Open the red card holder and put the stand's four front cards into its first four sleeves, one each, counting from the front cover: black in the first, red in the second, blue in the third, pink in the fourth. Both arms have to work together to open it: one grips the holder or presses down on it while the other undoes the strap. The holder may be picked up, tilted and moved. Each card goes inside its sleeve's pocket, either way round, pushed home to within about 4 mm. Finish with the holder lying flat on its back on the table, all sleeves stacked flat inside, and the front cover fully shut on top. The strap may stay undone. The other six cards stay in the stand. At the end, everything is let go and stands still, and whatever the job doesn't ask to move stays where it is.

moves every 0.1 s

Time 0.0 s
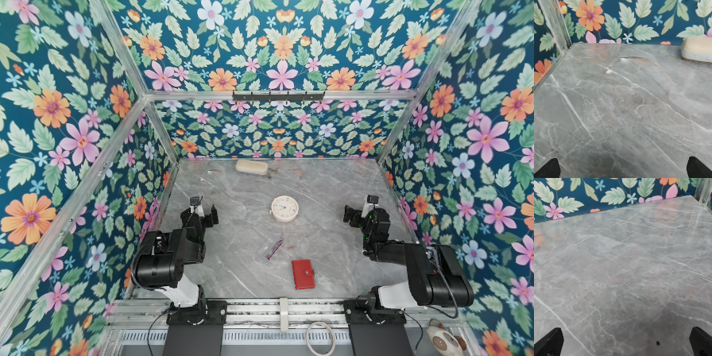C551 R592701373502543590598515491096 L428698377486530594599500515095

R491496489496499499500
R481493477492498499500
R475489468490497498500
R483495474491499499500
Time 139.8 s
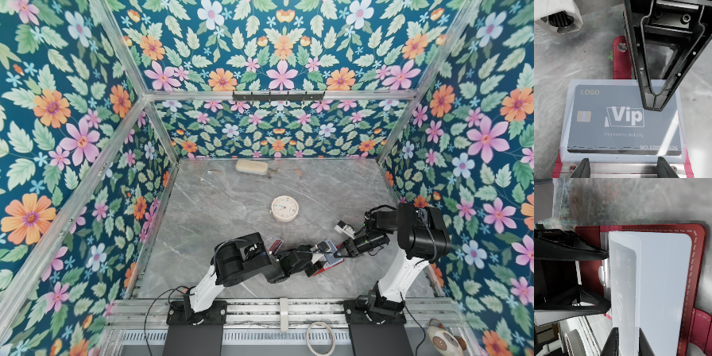C551 R567716328421557480554582521013 L558718330580547538545497411051

R502504500 L499497500502500496500
R502504499 L498499500502500497500
R502504499 L498501499502500497500
R502504500 L498502499
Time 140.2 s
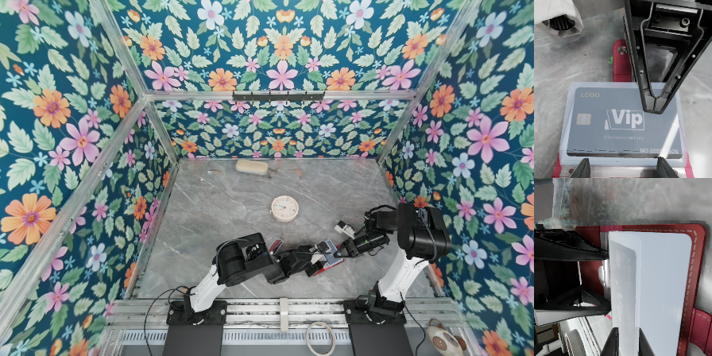C551 R567716328421557480554582521013 L558718330581544539545497411051

R502504500 L498503500
R502504500 L499503500
R502504499 L500503500
R502504500 L500503501
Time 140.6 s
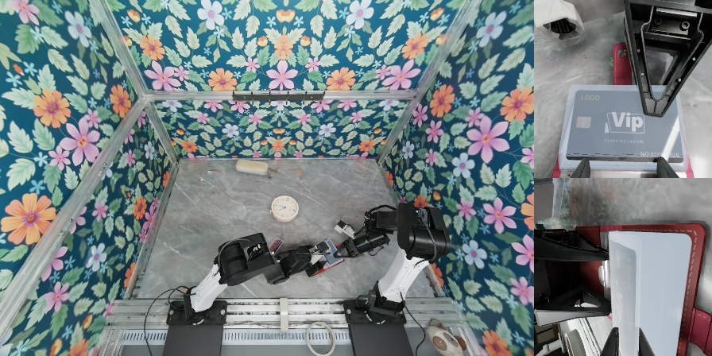C551 R567716328421557480554582521013 L559718330582542539545497411051

R502504499 L501503501
R502504499 L501503501
R502504499 L502503501
R502504499 L501503501
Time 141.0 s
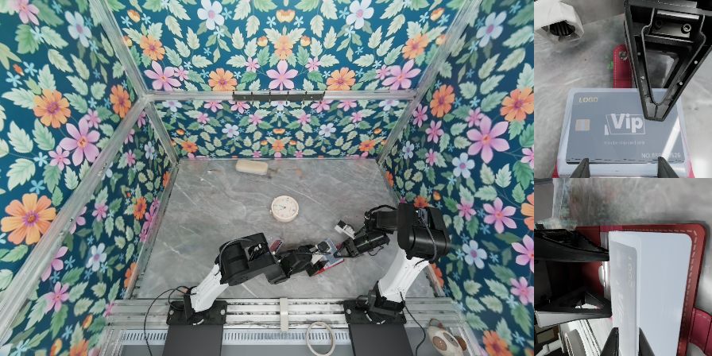C551 R567716328421557480554582521013 L559718330582542539545497411051

R502504499 L501503500
R502504499 L500503500
R502504500 L500503499
R502504499 L500503500
R502504499 L500503500
R502504499 L500503500
R502504499 L500503500
R502504500 L500502500
R502504499 L500502500
R502504499 L500502500
R502504499 L500502500
R502504500 L500502500
R502504500 L500502499
R502504499 L501502499
R502504499 L501502500
R502504499 L501502501
R502504500 L501502501
R502504499 L499497499499500503500
R502504499 L496492497498500505500
R502504499 L492488496497500506500
R502504500 L489484495497500507500
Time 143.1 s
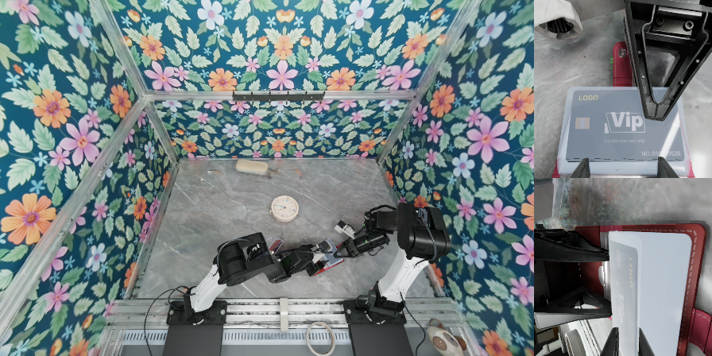C551 R567716328421557480554582521013 L559718330580546538545497411051

R502504500 L479475491497502508488
R502504499 L472465487497503508488
R502504499 L467457484497505508493
R502504499 L476463487498505504500
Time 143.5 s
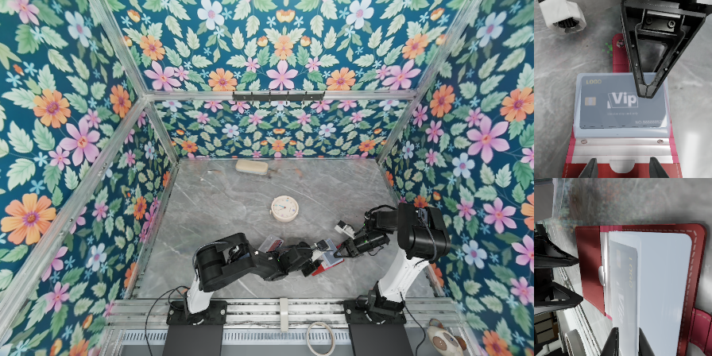C551 R567716328421557480554582521013 L553710327576555535543497410040

R501501499 L474469487498505505487
R500498499500499497500 L467476486497506508487
R499496498501499497500 L460473483496507510493
R499493498501500496505 L458466487497508507490
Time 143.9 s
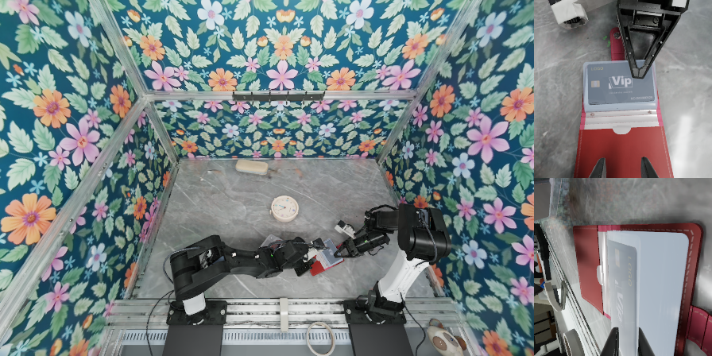C551 R567716328422560480556580522014 L545703324572563530540498408025

R497490498501500497505 L455469490498510505490
R495489498 L455479491498511505494
R492488496500502499505 L453488494498513503494
R489485495500503499505 L454491497499516500494
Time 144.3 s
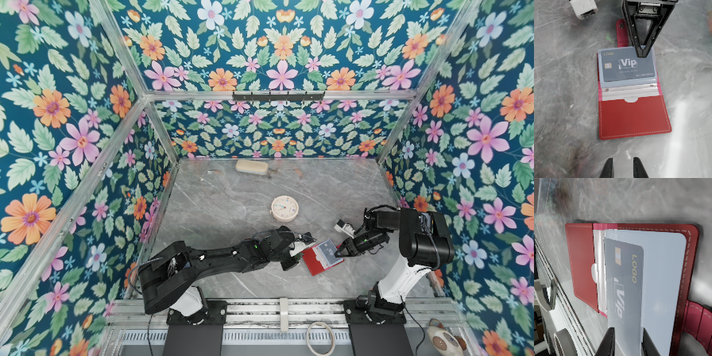C551 R567716328428566481561574527020 L532696325571567523534497406015

R487483494501503499500 L453491499500517497500
R485482494500504499505 L456489500501519495500
R483480492499505501505 L459486498502521493500
R482480491498506502500 L460486497502522492500
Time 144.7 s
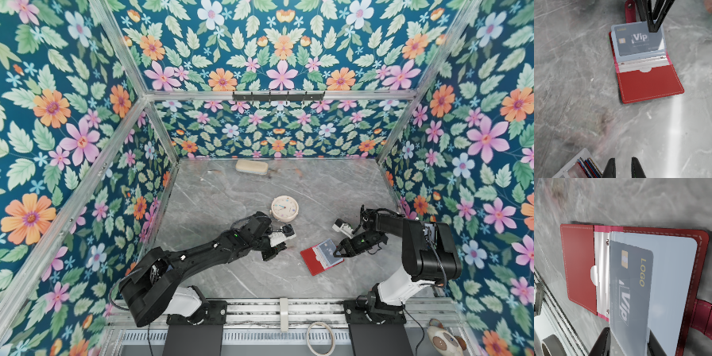C551 R566714328435574485568566532025 L517695331573566515525495403013

R484482491496505504500 L473489491502519493500
R482483491497506503500 L473491489502519493493
R481484489499506501500 L471490491502520492493
R478483488501506499500 L464488497503520491500
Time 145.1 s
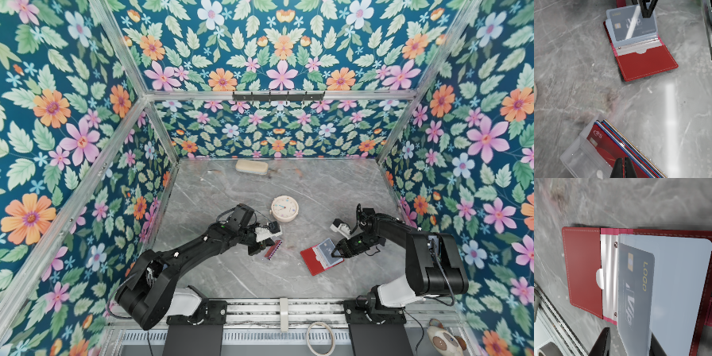C551 R563712327440579490573560534026 L505695333576564506514493401003

R478483489502506498500 L464491503503521489496
R479486490502506497500 L468495503503523488500
R481489490500507498500 L473499500502522488500
R481491489501507498505 L477504499502522487500
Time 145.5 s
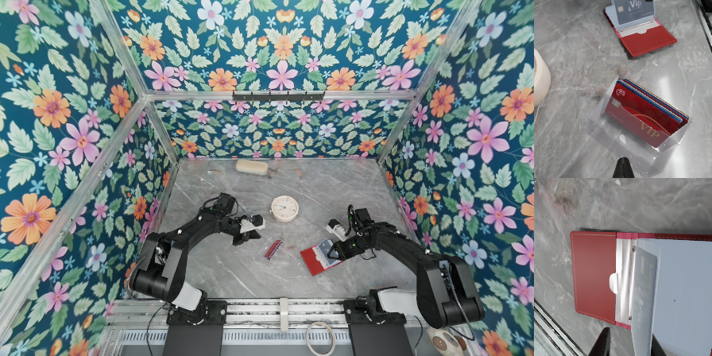C551 R558710325448586498579549537027 L493697339579560495500492400000

R481493489501506497506 L480507501502521486500
R481494489502505497500 L482509503501519485500
R480495490503506495500 L490501496501514487500
R479496489505506493500 L498491489502510489500
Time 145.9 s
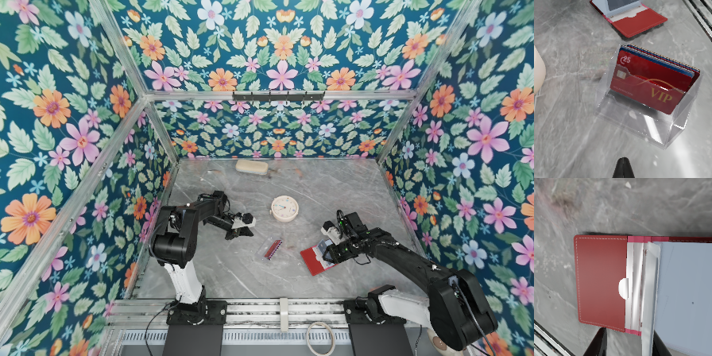C551 R553710323458591505584537539031 L486704344582555483484493402000

R478499488506506491500 L504483486502506491500
R479501488507507491500 L505483489500503492500
R487494492504508495500 L505484492499501493500
R494487496501508499500 L505484492499500493500
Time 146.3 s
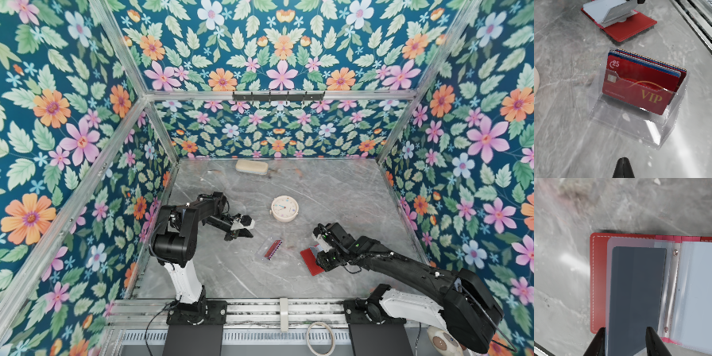C551 R547711320470594514588522542031 L486703342583553481480495402000

R498482499499507503500 L504486494499500494500
R497479497497503504500 L503489496500500496500
R495479495496501505500 L502493496
R495481493495500505500 L501497498
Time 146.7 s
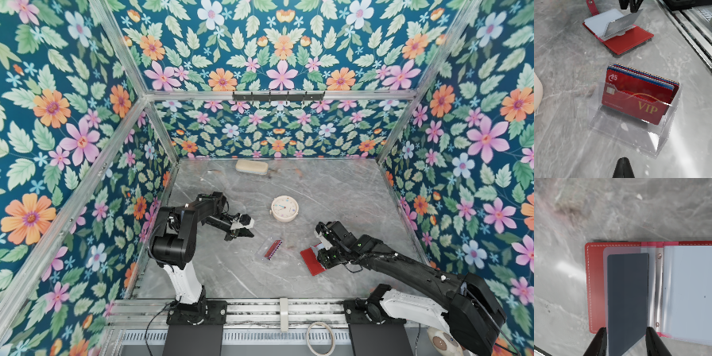C551 R548708322472594518590519538031 L487699341585549481480496402000

R495482492495499505500
R495483491495499506500 L500502498
R495482492495499506500 L499503498
R494484491495499506500 L499503498
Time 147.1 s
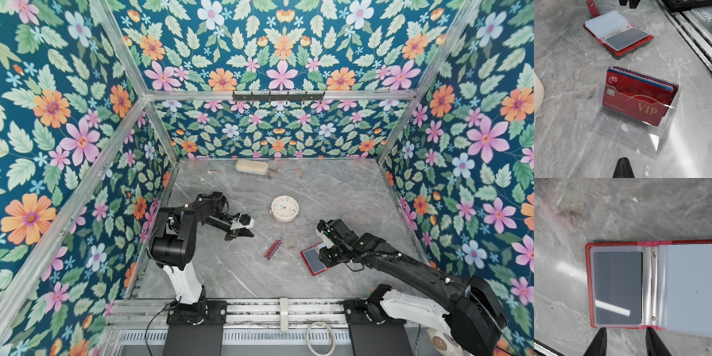C551 R549705322473594518591519537031 L487699341585549481480496402000

R493486491495498506500 L500502499
R492489491495498506500 L500502499
R492490491495498506500
R491489492496498507500
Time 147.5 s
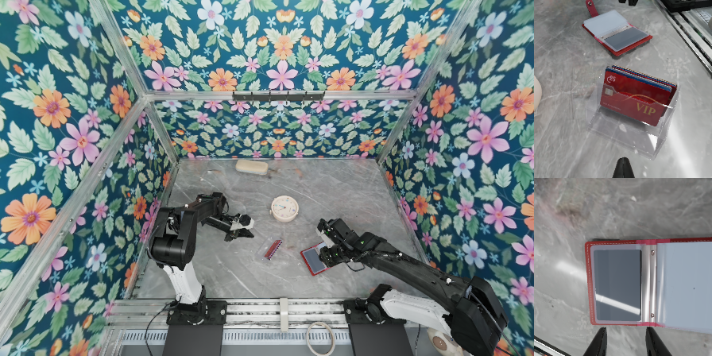C551 R549705322473595518591519536031 L487699340585549480480496402000

R491489492496498507500
R492491493496498506500
R493495493496498505500
R495498494496499504500
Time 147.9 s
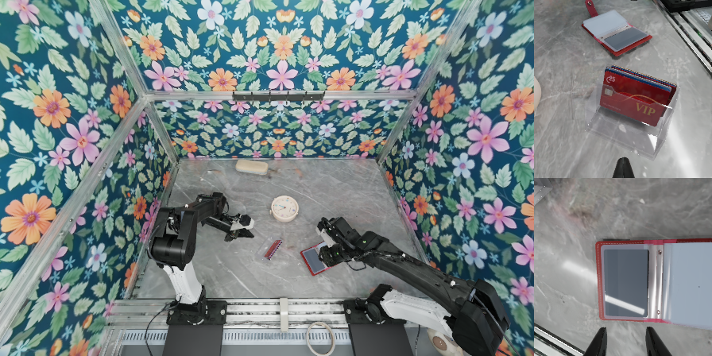C551 R548702321470594516590523537031 L487699340585549480480496402000

R497500495497499503500
R498500497
hold
hold
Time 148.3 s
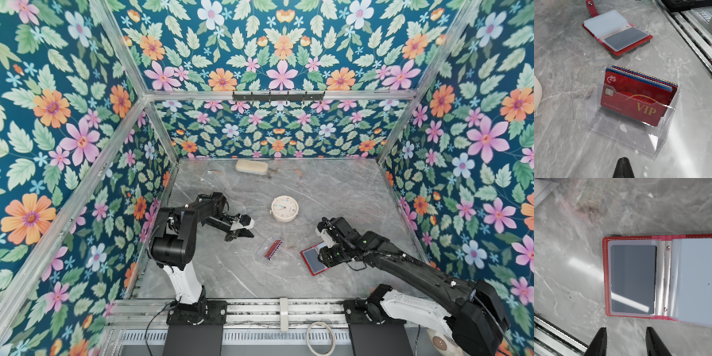C551 R547702320467594514589526537031 L487699341585549480480496402000

hold
hold
R494498502503492500500 L510505496500499501500
R488495503506484501500 L522510492500497501500
R483492504508477502500 L531513490500496500500
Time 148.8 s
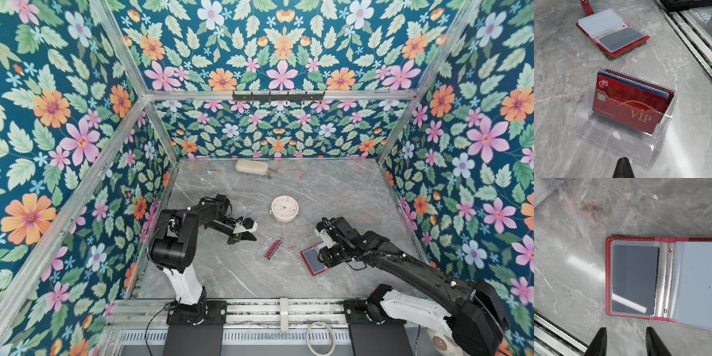C551 R547702320467593513587525543031 L491702337585549479480494402000

R479489506509473503500 L534512495501494500500
R476488507509471503500 L526508506502494499500
R475489506510470503500 L519504511503494499500
R474489505510469503500 L513501515504495499500
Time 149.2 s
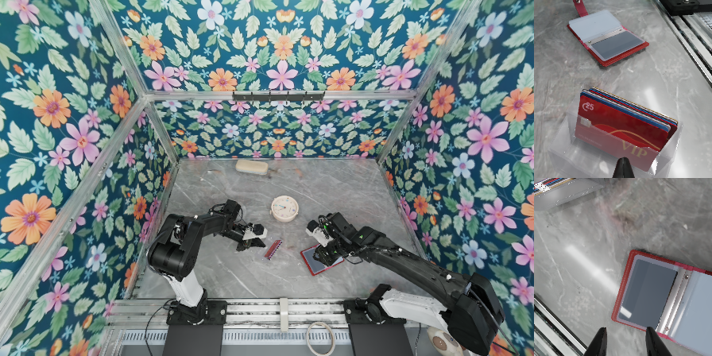C551 R542699320462592511573523565031 L499705334585549481482492402000

R475490505510469504500 L511502511504497499500
R474490505510469504500 L508501508503498500500
R474491505510469504500 L504501507503498500500
R474492504510468504500 L501501507503498500500
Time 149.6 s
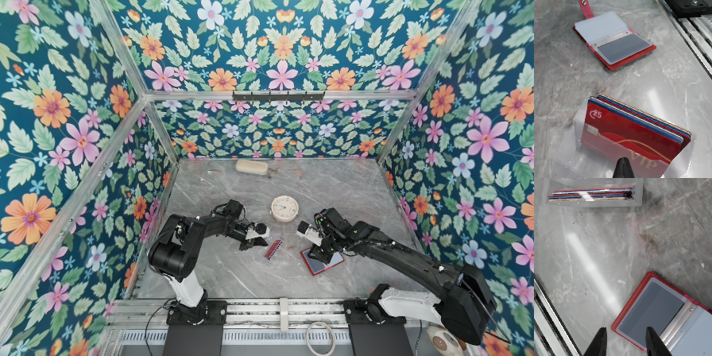C551 R537696321457590506551518584031 L501705334585549482484492402000

R473493504510468505500 L500501506
R474494503509469505500 L500500506
R474495503509469505500 L500500506
R475496502509469505500 L500503505
